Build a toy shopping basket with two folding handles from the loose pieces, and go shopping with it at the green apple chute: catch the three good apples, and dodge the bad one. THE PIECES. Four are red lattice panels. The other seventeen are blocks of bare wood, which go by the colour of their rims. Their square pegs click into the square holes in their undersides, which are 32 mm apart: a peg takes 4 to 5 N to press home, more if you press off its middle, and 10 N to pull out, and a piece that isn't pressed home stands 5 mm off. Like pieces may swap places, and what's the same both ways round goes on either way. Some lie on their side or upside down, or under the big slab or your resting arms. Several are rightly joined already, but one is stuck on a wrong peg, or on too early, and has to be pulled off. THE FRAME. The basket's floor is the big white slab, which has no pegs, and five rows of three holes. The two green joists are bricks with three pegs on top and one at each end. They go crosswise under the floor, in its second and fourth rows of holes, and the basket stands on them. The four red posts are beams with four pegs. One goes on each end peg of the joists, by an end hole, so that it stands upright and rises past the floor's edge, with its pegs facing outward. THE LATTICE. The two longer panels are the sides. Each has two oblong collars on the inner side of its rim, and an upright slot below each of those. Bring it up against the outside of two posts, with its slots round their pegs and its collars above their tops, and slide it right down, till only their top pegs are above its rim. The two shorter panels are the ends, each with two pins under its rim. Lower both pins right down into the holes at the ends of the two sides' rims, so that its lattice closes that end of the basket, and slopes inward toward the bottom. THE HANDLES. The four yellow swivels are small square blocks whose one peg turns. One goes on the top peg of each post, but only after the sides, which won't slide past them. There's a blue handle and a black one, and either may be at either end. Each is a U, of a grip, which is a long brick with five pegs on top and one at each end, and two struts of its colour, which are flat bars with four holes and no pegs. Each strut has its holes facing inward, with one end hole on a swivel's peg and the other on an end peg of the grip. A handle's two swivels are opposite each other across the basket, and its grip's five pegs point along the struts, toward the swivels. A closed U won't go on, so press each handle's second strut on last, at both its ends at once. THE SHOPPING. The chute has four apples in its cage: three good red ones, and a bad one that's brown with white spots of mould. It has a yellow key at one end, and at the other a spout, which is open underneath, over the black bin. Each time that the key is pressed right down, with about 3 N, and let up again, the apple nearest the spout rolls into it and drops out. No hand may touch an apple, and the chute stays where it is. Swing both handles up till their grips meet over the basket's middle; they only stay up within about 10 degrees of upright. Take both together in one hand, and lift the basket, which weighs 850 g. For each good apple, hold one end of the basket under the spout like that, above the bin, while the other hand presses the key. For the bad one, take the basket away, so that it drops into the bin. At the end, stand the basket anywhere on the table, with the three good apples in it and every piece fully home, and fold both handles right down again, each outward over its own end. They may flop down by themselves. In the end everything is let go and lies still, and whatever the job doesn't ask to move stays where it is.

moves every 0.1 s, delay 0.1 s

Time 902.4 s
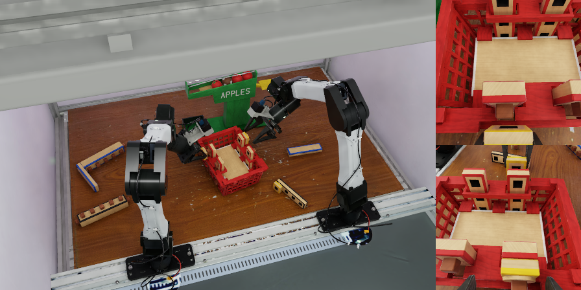C548 R531760497424551459454503589059 L494760478565570530544498410030

R489504501 L498502501501498502490
R490504500 L498502501
R493502500 L498500501
R493502500 L498500501
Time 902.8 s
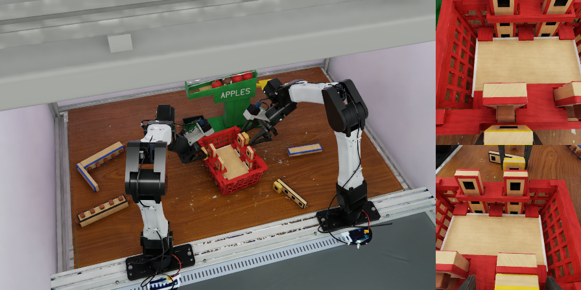C548 R528761496424551460455503589059 L494761479565570530544498410030

R493502500 L498500501
R493502500 L498500501
R493502499 L498500501
R494502500
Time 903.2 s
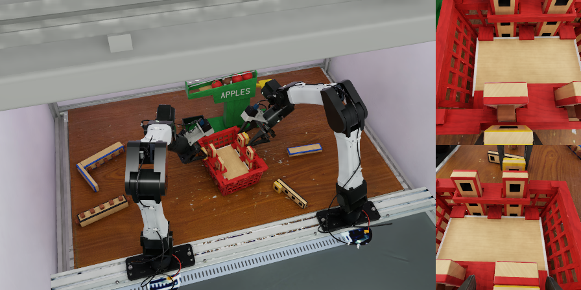C548 R527762496424551460455503589059 L494761479564570530544498410030

R496502500
R497500501
R498499502
R499499502
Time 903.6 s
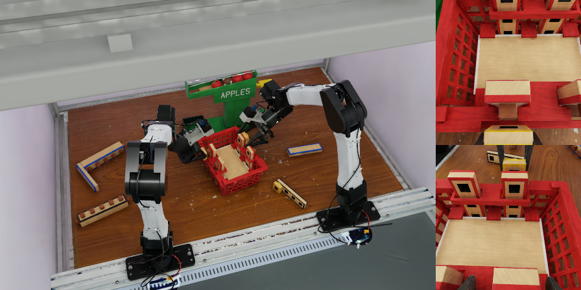C548 R526763495424551461456503590059 L493761479563571531545499411030

R499499502
R499499501
R499499502
R499499501
R499499501
R499499502
R499499501
R499499501
R499499501
R499499502
R499499501
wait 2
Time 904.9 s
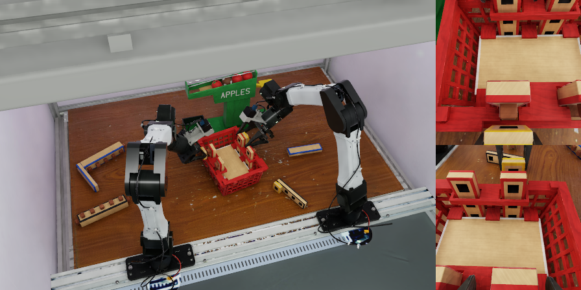C548 R526763496423551461456502590059 L493761479563571532545500411030

R499499501500501501460
R499500501500501501460
R499499501500501501460
R499499500500500501470
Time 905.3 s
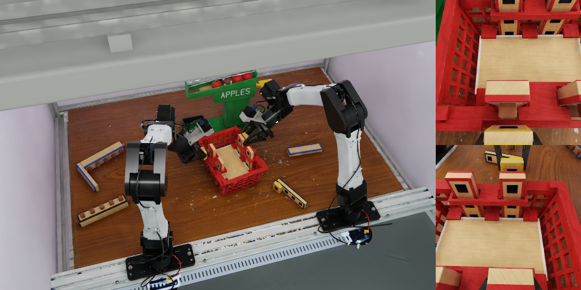C548 R526763496423551461457503590031 L493761479563571532545500411030

R499499500500500501470
R499499500500500501470
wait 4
L501500501500501500508
L501501501500502499500
L503501502
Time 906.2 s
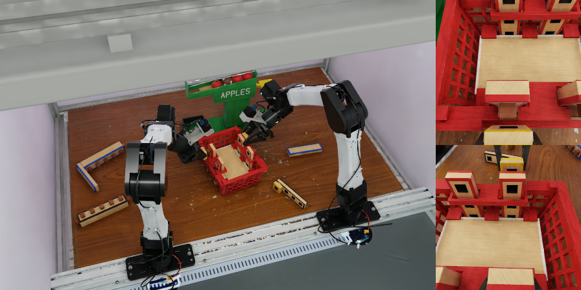C548 R526763496423551462457503590031 L493761479563571532545500411031

L505501503
L507501504
L507500505
L505501506
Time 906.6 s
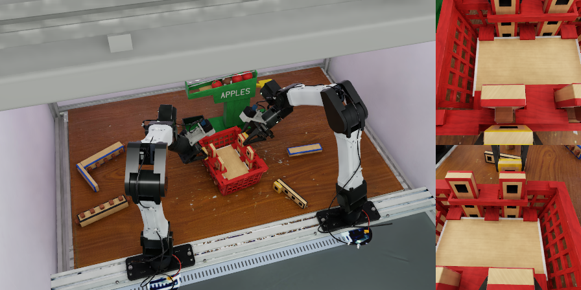C548 R526763496423551462457502590031 L494761479563571531544500410031

L502501506
L501501506
L501501506
L501501506
L501501506
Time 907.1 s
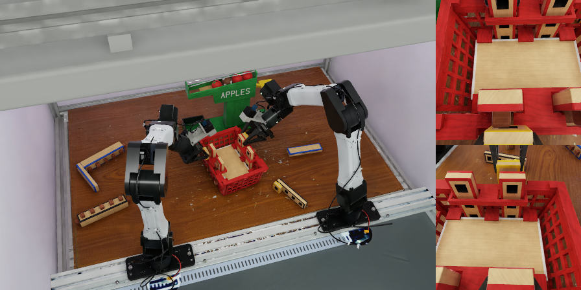C548 R526763496423551462457502590031 L495761479564571531543500410031

L501500506
L500500505
L500500505
L500500504
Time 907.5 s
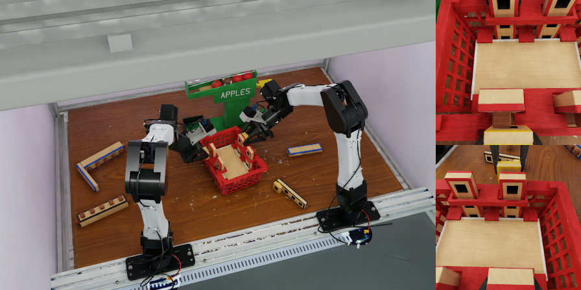C548 R526763496423551462457503590031 L495761479564571530544499410031

L500500504
L500500504
L500497507503500500500
L499494511505500501500
L498493513505499501500
L497492515506499501500
L497492516507499501500
L497491516507499501500
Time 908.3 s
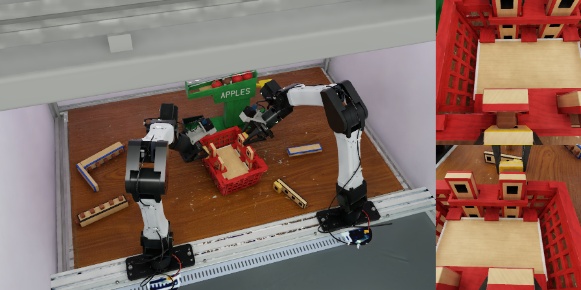C548 R526763496423551462457503590031 L495761480563571531544500410031

L496492515507499501500
L495491516507499501500
L497492512506499501500
L499493509505500500500
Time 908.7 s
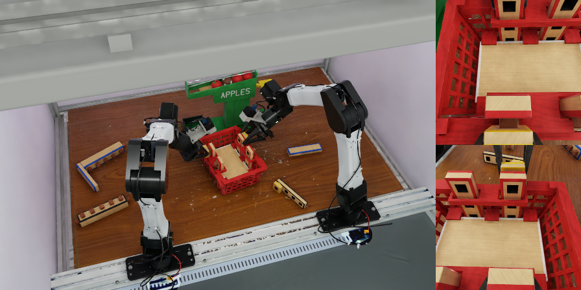C548 R525763496422551462457502590031 L495761481563571531544500410031

L501494506503500500500
L502495504502500500500
L503496502501501499500
L504497500500501499500
L504497500
L504497500
L504497500
L504497500
L503497500
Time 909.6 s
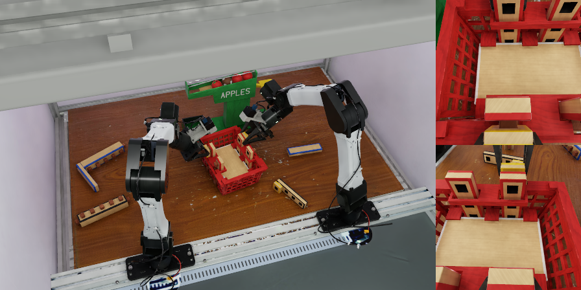C548 R525763496422551462457502590031 L496760481564571531544500410031

L503498500
L503498500
L503498500
L503498500
L502498500
L502498500
L502498500
L502498500
L502498500
L502498500
L501498500
L501498500
L501498500
L501498500
L501498501
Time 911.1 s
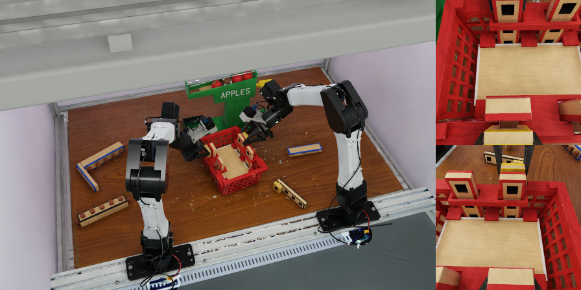C548 R525763496423551462457502590031 L496760481564571530543499410031

L501498501
L500498502
L500498502
L500498502
L500498502
L500498502
R497497497500499502490 L507493504503502497500
R494495495499498503490 L513489506505503496500
R493494494499497503490 L515488507506504495500
R492493492499497504490 L517486508507504494500
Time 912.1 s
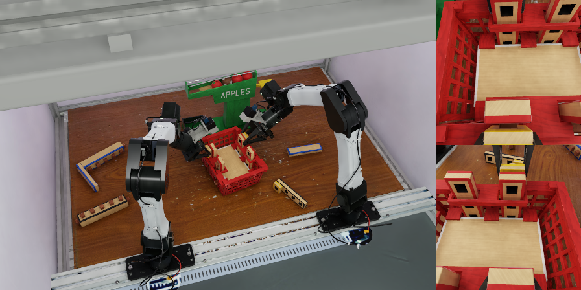C548 R526763496423551462457502590031 L497760481564571530543499410031

R491492491499496505490 L518485508507505494500
R489491490499496506490 L520483509508505493500
R488490488498495506490 L522482510509506493500
R488489488498495507490 L523480510509506492500
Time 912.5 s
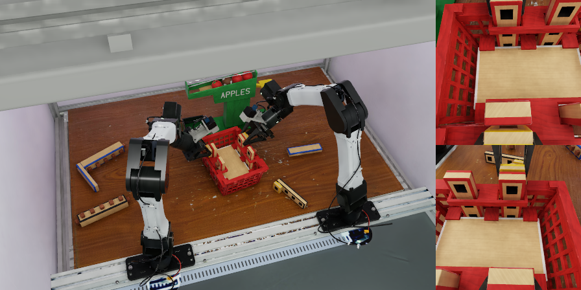C548 R526763496423551462457503590031 L497760481564571530543499410031

R488489488498495507490 L523480510509506494500
R488489488498495507490 L523480511508506495500
R488489488499495507490 L521481510509508493500
R488489488499495507490 L519482509510510492500
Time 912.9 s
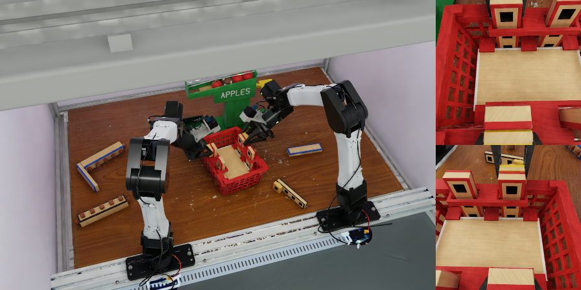C548 R526763496423551462457503590031 L498760481564571529543498410031

R487489488499495507490 L518482508511508490500
R487489487499495507490 L518482507511506488500
R487489487499495507490 L519482507511504490500
R487489487499495507490 L520482508510503491500
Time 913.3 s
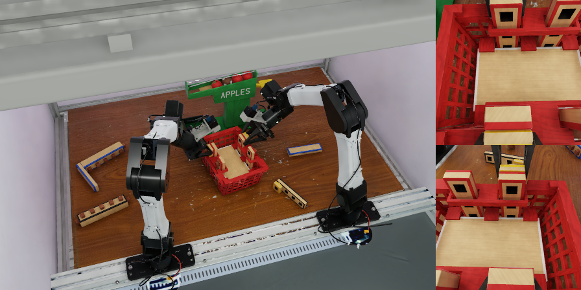C548 R526763496423551462457503590031 L498760482564571529543498410031

R487489487499495507490 L519482508510505492500
R487489487499494507490 L519482507510507493500
R487489487499494507490 L519482507510507493500
R487489487499494507490 L519482507510507493500
R487489487499495507490 L519482507510507493500
R487489487499495507490 L519482507510507493500
R487489487499494507490 L519482507510507493500
R487489487499494507490 L519482507510507493500
R487489487499494507490 L519482507510507493500
R487489487499495507490 L519482507510507493500
R492493493499497504490 L514486506508506494500
R497497497500499502490 L510490504506504496500
R497497497 L510490504506504496500
R500500500500500500490 L507494502504503498500
R502501502500501499490 L503497500502502499500
R504503504501501498490 L501499499501501500500
R506504506501502497490 L499501498500500501500
R506504506501502497490 L499501498
R505504506501502497490 L497503498499499502500
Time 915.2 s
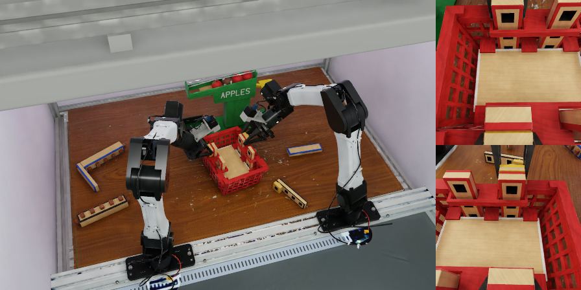C548 R526763496423551462457503590031 L499760482564571530544498410031

R504504506501502498490 L494505497498498502500
R504504506502502498490 L492507496496498503500
R504504506502502498490 L491508495496497504500
R504504505501502497490 L491508496496497504500
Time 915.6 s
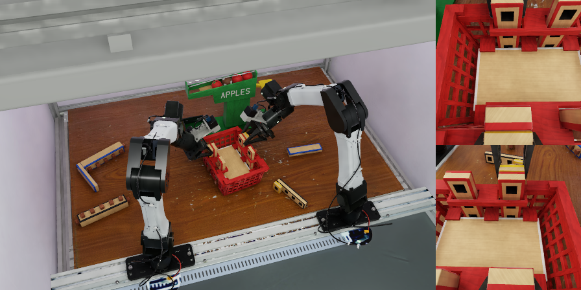C548 R526763496423551461457504590031 L499760481564571529544497410031

R504504505501502497490 L491507496496497504500
R504504505501502497490 L491507496496497504500
R504504506502502497490 L491507496496497504500
R504504506502502498490 L491507496497497503500
R504504505501502498490 L492507496497498503500
R503504504501501497490 L492507496497498503500
R503504504501501497490 L492507496497498503500
R503504504502501498490 L492507496497497503500
R503504505502502498490 L492507496497497503500
R503504505502502498490 L493507496497498503500
R503504504502501498490 L493507496497498503500
R503504504502501498490 L493507496497498503500
R503504505502501498490 L494507496497498503500
R503504505502501498490 L494507496497498503500
R503504504502501498490 L494506496497498503500
R503504505502501498490 L494506496497498503500
R503504505502501498490 L494506496497498503500
R503504505502501498490 L494506496497498503500
R503504505502502498490 L495506496497498503500
